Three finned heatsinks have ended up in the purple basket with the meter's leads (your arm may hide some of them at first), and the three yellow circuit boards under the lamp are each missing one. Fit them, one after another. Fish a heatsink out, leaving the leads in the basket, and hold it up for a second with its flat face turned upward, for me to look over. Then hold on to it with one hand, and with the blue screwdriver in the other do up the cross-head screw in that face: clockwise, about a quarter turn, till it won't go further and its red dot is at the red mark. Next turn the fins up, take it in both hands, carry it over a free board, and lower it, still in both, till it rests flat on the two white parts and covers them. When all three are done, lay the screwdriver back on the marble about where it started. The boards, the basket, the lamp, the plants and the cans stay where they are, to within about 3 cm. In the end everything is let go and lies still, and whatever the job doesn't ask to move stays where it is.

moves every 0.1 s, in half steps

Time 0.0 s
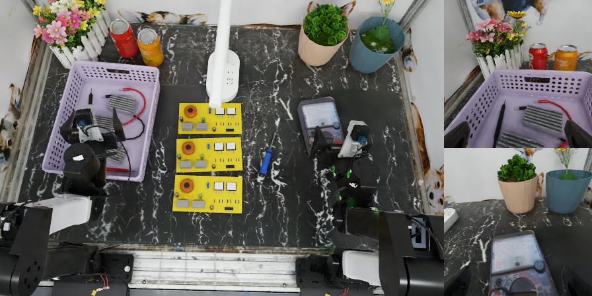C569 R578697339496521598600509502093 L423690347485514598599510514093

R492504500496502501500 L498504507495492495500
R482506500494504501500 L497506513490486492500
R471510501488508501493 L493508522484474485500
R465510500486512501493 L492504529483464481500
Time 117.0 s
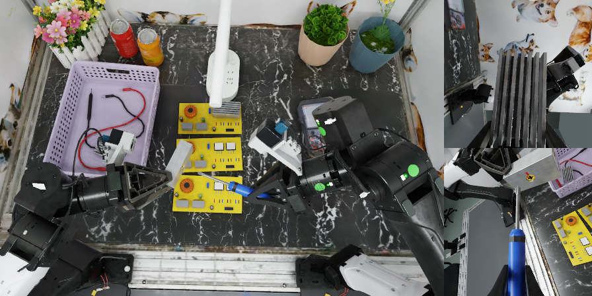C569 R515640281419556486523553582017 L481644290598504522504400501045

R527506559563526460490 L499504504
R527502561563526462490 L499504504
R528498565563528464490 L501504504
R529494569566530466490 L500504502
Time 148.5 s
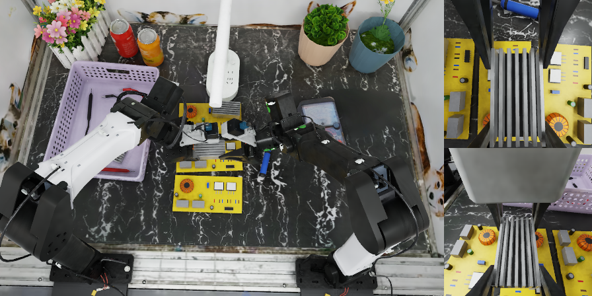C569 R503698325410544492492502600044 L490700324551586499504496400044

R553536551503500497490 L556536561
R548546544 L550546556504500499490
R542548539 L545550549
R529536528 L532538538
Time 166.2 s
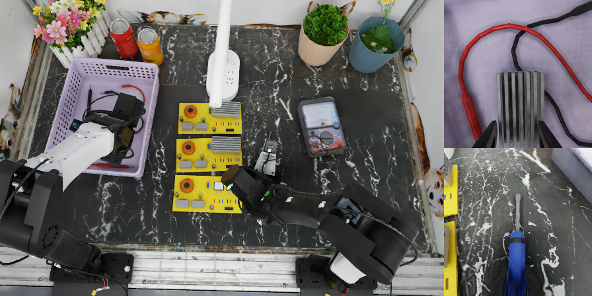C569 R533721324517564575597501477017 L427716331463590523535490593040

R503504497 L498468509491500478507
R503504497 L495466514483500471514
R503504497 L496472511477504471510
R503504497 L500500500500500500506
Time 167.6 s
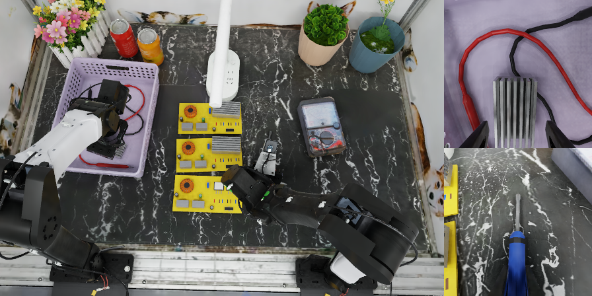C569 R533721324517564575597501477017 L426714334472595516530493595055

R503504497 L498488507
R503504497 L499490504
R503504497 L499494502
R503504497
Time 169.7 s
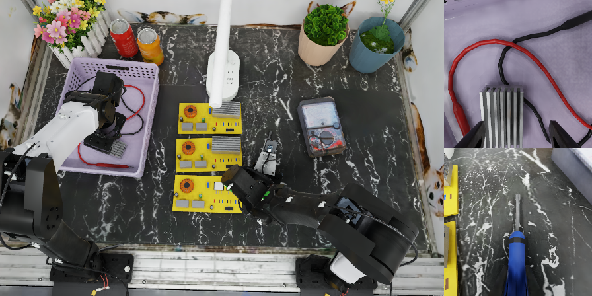C569 R533721324517564575597501477017 L424714338474595515531493595062

R503504497 L506532484489502496500
R503504497 L506530484489502496500
R503504497 L506528484491502496489
R503504497 L505518486493502498489
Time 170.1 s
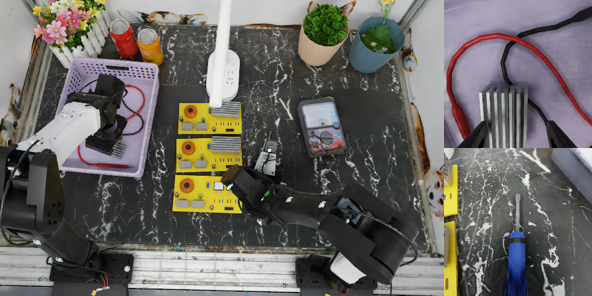C569 R533721324517564575597501477017 L424716336475596512531497595055

R503504497 L504508493495502497493
R503504497 L505508495
R503504497 L503506497
R503504497 L503506497
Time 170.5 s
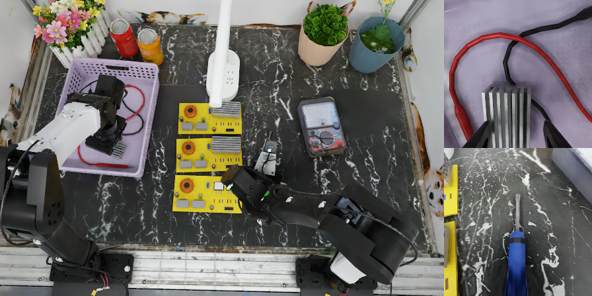C569 R533721324517564575597501477017 L424716336475596511532498595051

R503504497 L503506497500500498492
R503504497 L501506498500500498492
R503504497 L502506500500500498495
R503504497 L505504503
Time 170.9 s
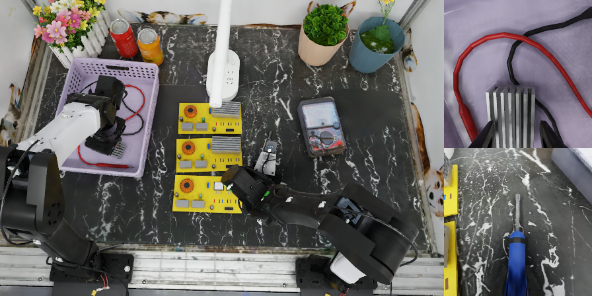C569 R533721324517564575597501477017 L424717335475596510533499595043

R503504497 L505504503
R503504497 L505504505
R503504497 L505504505501498498460
R503504497 L505504505501498498460
R503504497 L506504507503498497463
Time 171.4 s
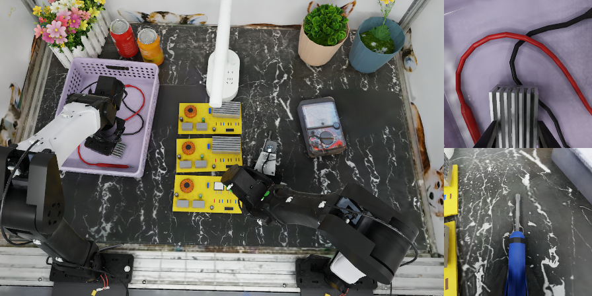C569 R533721324517564575597501477017 L424717334474596509533500595037

R503504497 L506504507503500497463
R503504497 L506504507503500497463
R503504497 L506504507
R503504497 L506504507
R503504497 L506504507
R503504497 L506504507
R503504497 L506504507
R503504497 L506504507
R503504497 L506504507
R503504495 L506504507
R503504497 L506504507
R503504497 L506504507
R503504497 L506504507
R503504497 L506504507
R503504497 L506504507
R503504497 L501492512506498499490
R503504497 L498480517508498500490
R503504495 L498482517508500500514
R503504497 L498482517508500500505
R503504497 L498482517508500500500
R503504497 L499482513506498501500
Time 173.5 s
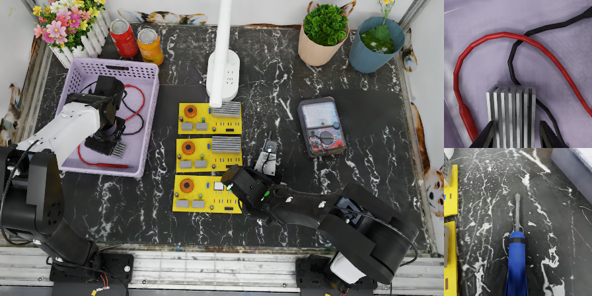C569 R533721324517564575597501477017 L424717335475596509533499595042

R503504497 L499482513506498501500
R503504497 L499482513506498501500
R503504497 L499482515508500500500
R503504497 L497478515508500500500
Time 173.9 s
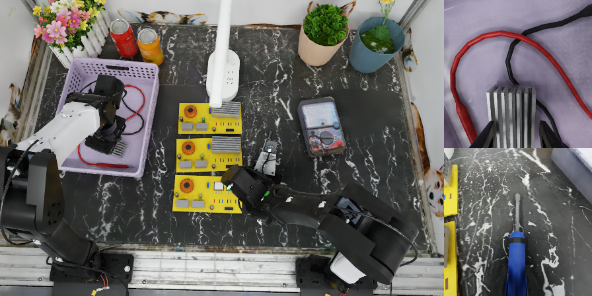C569 R533721324517564575597501477017 L424716336476597510533498594042

R503504497 L497474513511498502500
R503504497 L498472507509498502500
R503504497 L499472502509500502500
R503504497 L498476500507500502531
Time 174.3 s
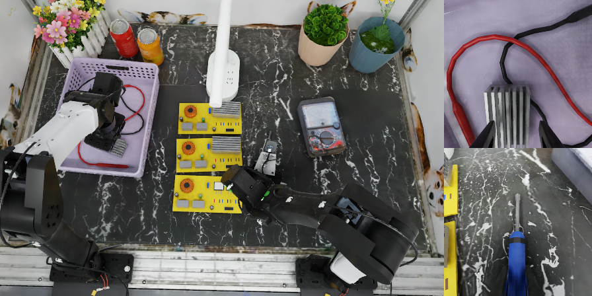C569 R533721324517564575597501477017 L425714337477596514533494594049

R503504497 L498482499505500503531
R503504497 L497486497502500501517
R503504497 L497488497
R503504497 L497488497
R503504497 L497488497
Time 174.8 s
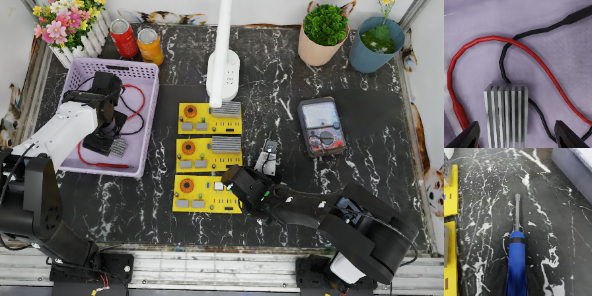C569 R534721324517564575597501477016 L425713337477596515533494594073

R503504497 L497490497
R503504497 L497494497
R503504495 L497498495
R503504497 L497500495
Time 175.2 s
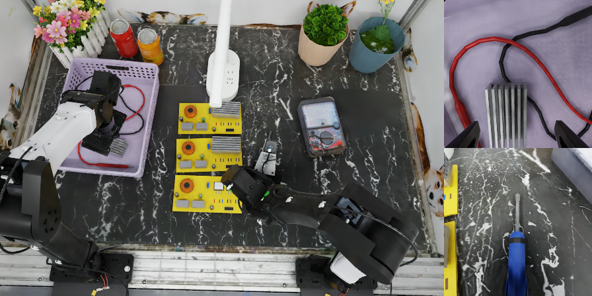C569 R534721324517564575597501477016 L425712337477596516533492594073

R503504497 L497500497
R503504497
R503504497
R503504497
R503504497
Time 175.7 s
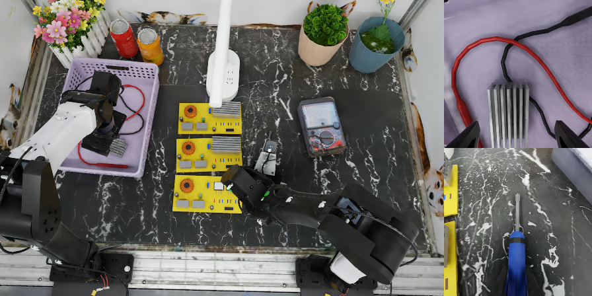C569 R534721324517564575597501477016 L424712337477596515533493594073

R503504497
R503504497
R503504497
R503504497
R503504497 L503500495498500500500
R503504497 L504502491496500501500
R503504495 L505504486494500501500
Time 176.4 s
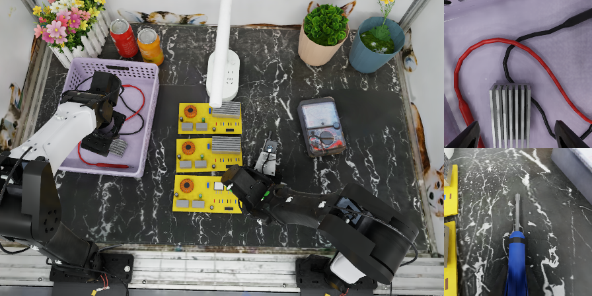C569 R534721324517564575597501477016 L424712336476596514533494594073

R503504497 L507504486492500502500
R503504497 L505510488
R503504497 L506514492
R503504495 L505522497
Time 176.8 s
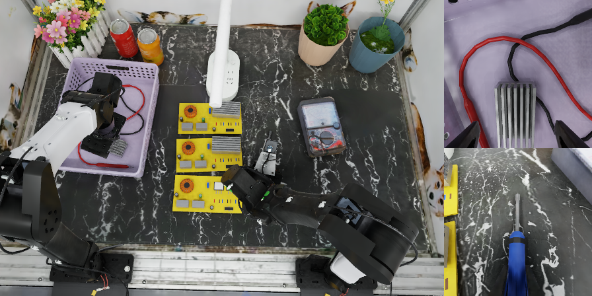C569 R534721324517564575597501477016 L424712335475596513533496594073

R503504495 L503530497
R503504497 L503530497
R503504497 L503536495
R503504497 L504540493
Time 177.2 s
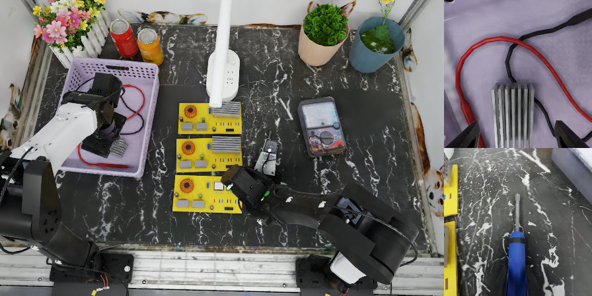C569 R534721324517564575597501477016 L424713336475596514532495594073

R503504497 L504540493
R503504497 L504542491
R503504497 L504542493
R503504497 L504542493
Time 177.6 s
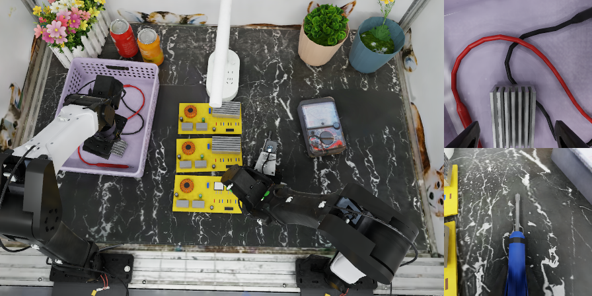C569 R534721324517564575597501477016 L424715336475596514532494594073

R503504497 L504540493
R503504497 L504536493
R503504497 L504534491
R503504497 L504532491494498501493
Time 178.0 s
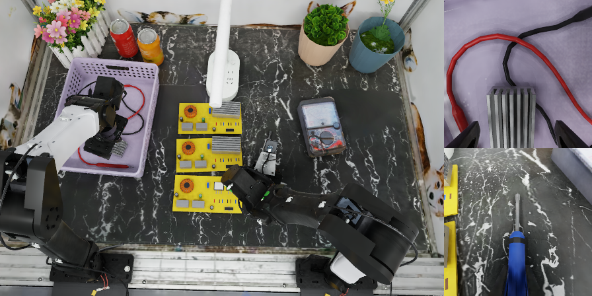C569 R534721324517564575597501477016 L424716336475596514532494594072

R503504497 L504530489494498501493
R503504497 L504528489494498501495
R503504497 L504528489494500499500
R503504497 L502524491494500499500
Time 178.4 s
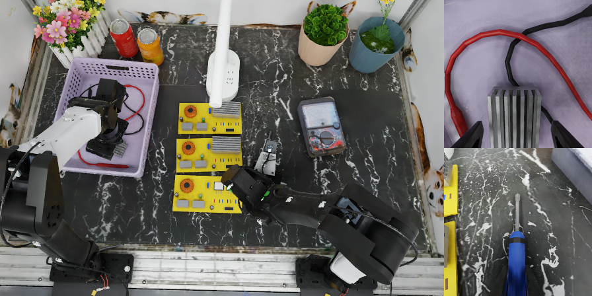C569 R534721324517564575597501477016 L424719335475596513532496595066

R503504497 L501514496
R503504497 L502506500500500498485
R503504497 L502500500500500498485
R503504497 L502500500500500500492
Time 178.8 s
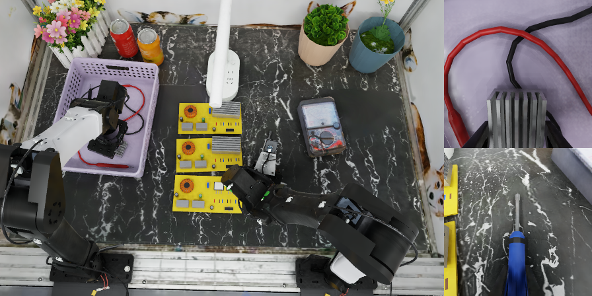C569 R534721324517564575597501477016 L424720335475596512532497595051

R503504497
R503504497
R503504497
R503504497 L500500500500500500491
R503504497 L500500500500500500491
R503504497 L500500500500500500495
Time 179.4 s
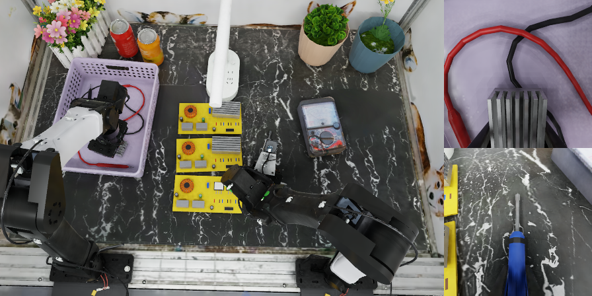C569 R534721324517564575597501477016 L424720335475596512532497595045

R503504497
R503504497
R503504497
R503504497 L500500500500500500460
R503504497 L500500500500500500460
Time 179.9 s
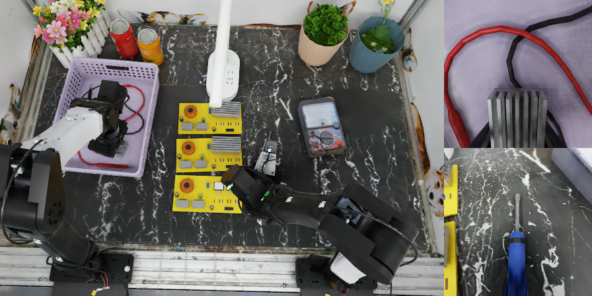C569 R534721324517564575597501477016 L424720335475596512532497595045

R503504497 L500500500500500500460
R503504497
R503504497
R503504497
R503504497
R503504497
R503504497
R503504497
R503504497
R503504497
R503504497
R503504497
R503504497
R503504497
R503504497
R503504497
R503504497 L501484504504500499490
R503504497 L500468510508500498490
R503504497 L495462538505506497490
R503504497 L487456565501512498490
R503504497 L488458571501514498490
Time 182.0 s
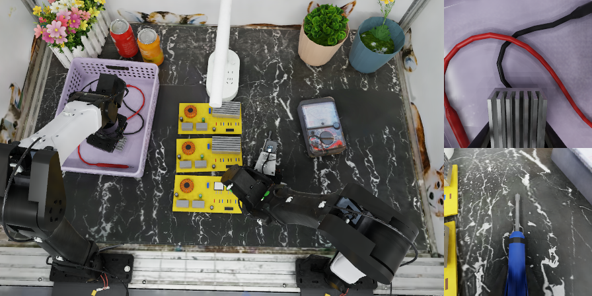C569 R534721324517564575597501477016 L424716340476596514534495594045

R503504497 L481476576497518497490
R503504497 L477490567489522496490
R503504497 L478494565487522497490
R503504497 L478494571489522496490
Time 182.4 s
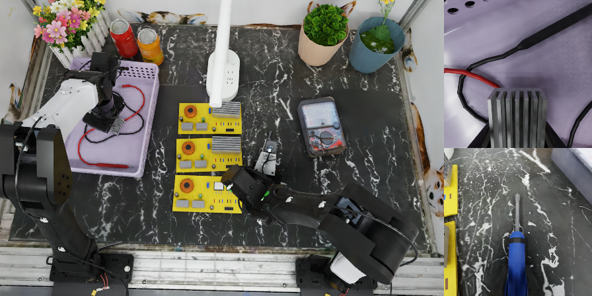C569 R534721324517564575597501477016 L421716352477597512540498592045

R503504497 L482494564491522498490
R503504497 L483494558491520498490
R503504497 L484496545491518498490
R503504497 L485500532493514498490
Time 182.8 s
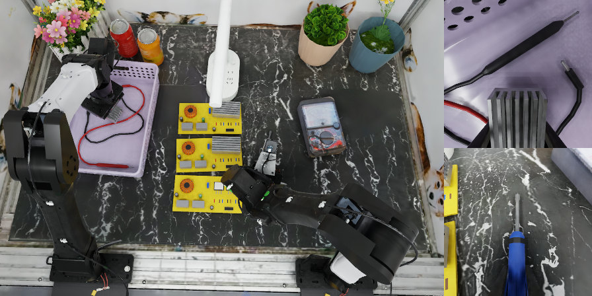C569 R534721324517564575597501477016 L419717361479597510547501588045

R503504497 L488504526493512498490
R503504497 L491506521495510497490
R503504497 L491506521497508497490
R503504497 L491504521500506498490
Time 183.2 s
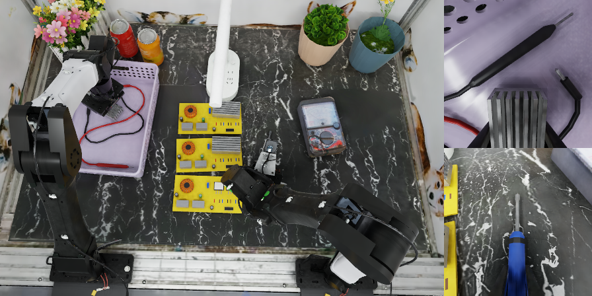C569 R534721324517564575597501477016 L419720364479598508550504586045

R503504497 L490498517
R503504497 L492498516
R503504497 L493502512
R503504497 L493504512
R503504497 L493504512
R503504497 L493504512
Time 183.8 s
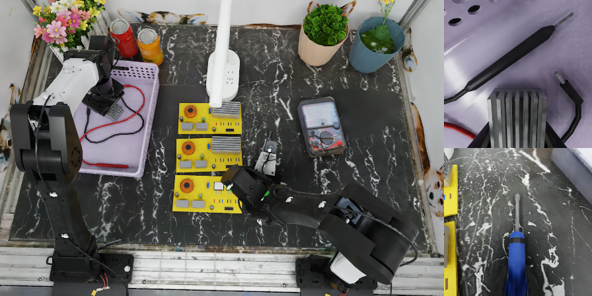C569 R534721324517564575597501477016 L418720364480598507551504586045

R503504495 L492504510501504498524
R503504497 L492504510501504498524
R503504497 L492504510501504498522
R503504497 L494504508
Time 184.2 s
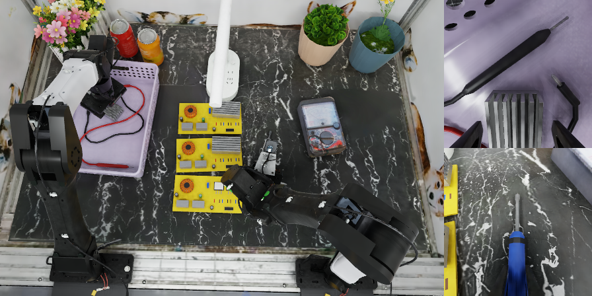C569 R534721324517564575597501477016 L418721365480598508552503586067

R503504497 L496504507
R503504497 L498500507
R503504497 L501498506
R503504497 L501496504
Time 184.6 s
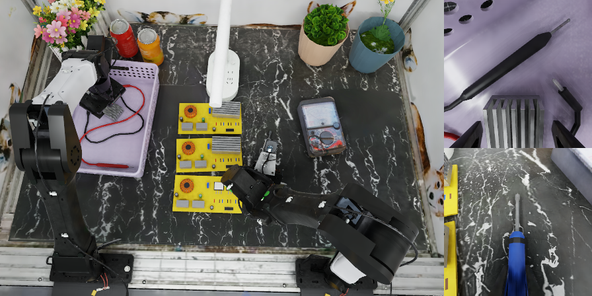C569 R534721324517564575597501477016 L417721365481598508553503585067

R503504497 L500496502
R503504497
R503504497
R503504497
R503504497
R503504497
R503504497
R503504497
R503504497
R503504497
R503504497
R503504497 L502494500503498503500
R503504497 L505490497504498507500
R503504497 L511490493510498514500
R503504497 L513488487513498521500
R503504495 L518484481517498527500
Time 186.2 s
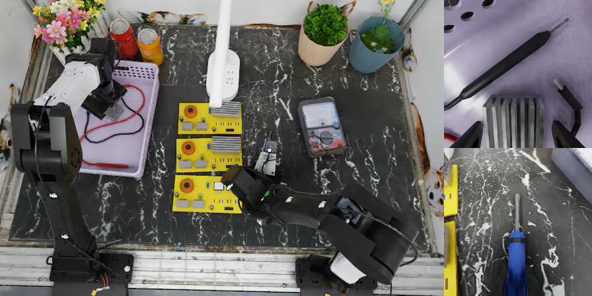C569 R534721324517564575597501477016 L418722365477597511552503585067

R503504497 L522482482520498530500
R503504497 L519484485524496533500
R503504497 L514484488526496533500
R503504497 L506482492521496526500
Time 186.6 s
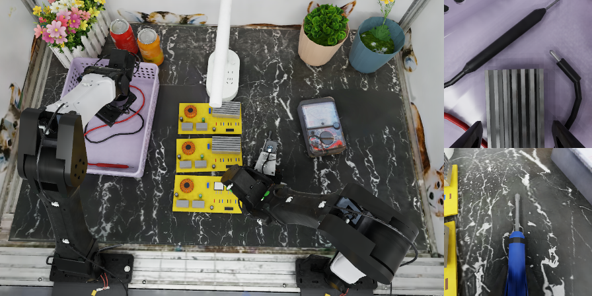C569 R534721324517564575597501477016 L423722362464591519553503585067

R503504497 L503484495520494524500
R503504495 L502484493518494522500
R503504497 L502484489517494521500
R503504497 L504486489515496519500
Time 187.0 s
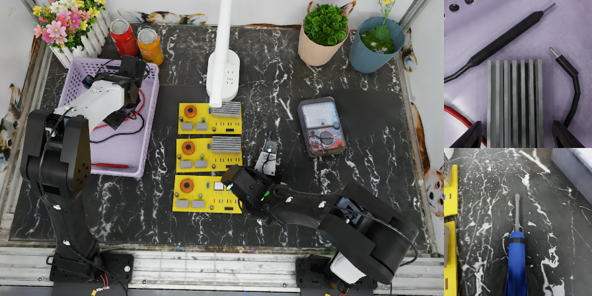C569 R534721324517564575597501477016 L424722361455586525552503585067

R503504497 L505488488515498519500
R503504497 L504488489512498516492
R503504497 L502490489509498512492
R503504495 L500492490506498507492
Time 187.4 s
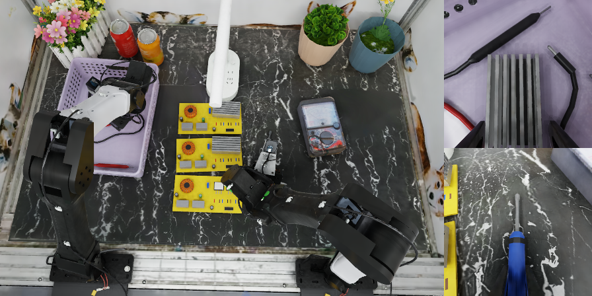C569 R534721324517564575597501477016 L425722361451583528552502585060

R503504497 L495494489504498507500
R503504497 L495494489503498505500
R503504497 L497494486501498506500
R503504497 L497494486501498506494
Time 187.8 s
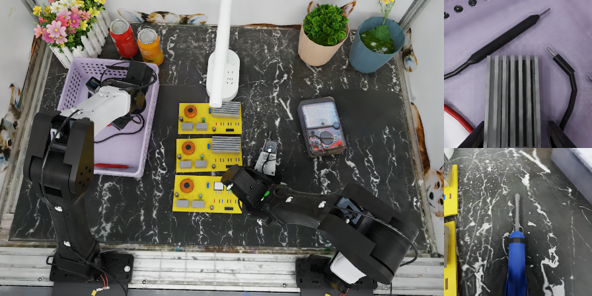C569 R534721324517564575597501477016 L425722361451582529552501586056

R501504498 L497494486501498506494
R503504497 L497494486
R503504497 L497494488
R503504497 L498494492
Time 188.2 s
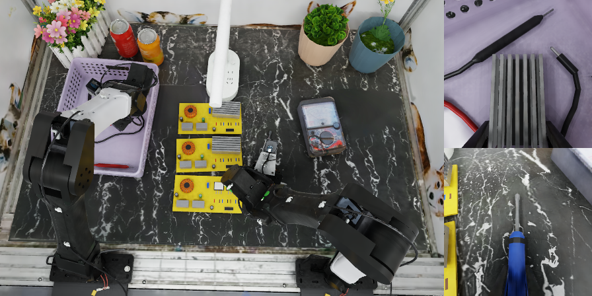C569 R534721324517564575597501477016 L425722360449581529551501586052

R503504497 L499494496
R503504497 L500494500500500500491
R503504497 L500494500500500500491
R503504497 L500496502500500500495
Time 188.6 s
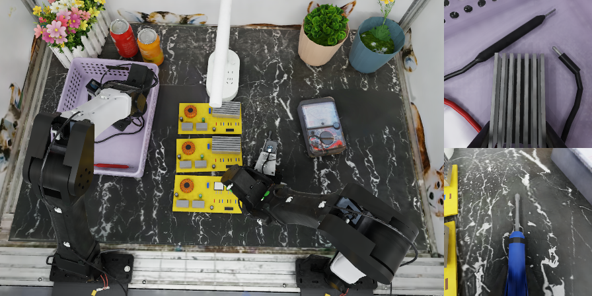C569 R534721324517564575597501477016 L425721360449581529551501586045

R503504497 L500496502
R503504497 L500496502
R503504497 L500496502
R503504497 L500496502502500500460
R503504497 L501496504502500500460
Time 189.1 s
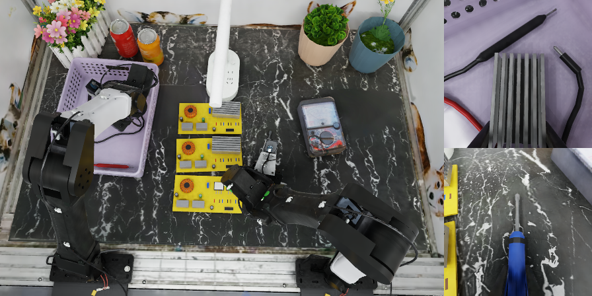C569 R534721324517564575597501477016 L425721359448581529551502586045

R503504497 L501496504502500500460
R503504497 L501498504
R503504497 L501496504
R503504497 L501496504
R503504497 L501496504
R503504497 L501498504
R503504497 L501498504
R503504497 L501498504
R503504497
R503504497
R503504497
R503504497
R503504497
R503504497
R503504497
R503504497
R501498498 L501486504504500499490
R500494498500500502490 L501476506506500499490
R496482501503500505490 L505450511514500497490
R493472504506500509490 L508430515517500494490
